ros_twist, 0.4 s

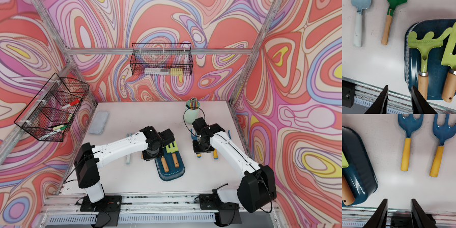R 230 -221 146, 14 0 -99, 7 -100 1, 37. L 200 43 145, 15 12 -98, 26 -96 -8, 37. Camera -126 -54 899, 64 -1 -77, -1 -100 0

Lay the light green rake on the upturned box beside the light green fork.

right_twist: {linear: {x: 0.000, y: 0.000, z: 0.000}, angular: {x: 0.00, y: 0.00, z: 0.00}}
right_gripper: {position: 0.038}
left_twist: {linear: {x: 0.030, y: 0.110, z: -0.008}, angular: {x: -0.04, y: -0.07, z: -0.18}}
left_gripper: {position: 0.037}
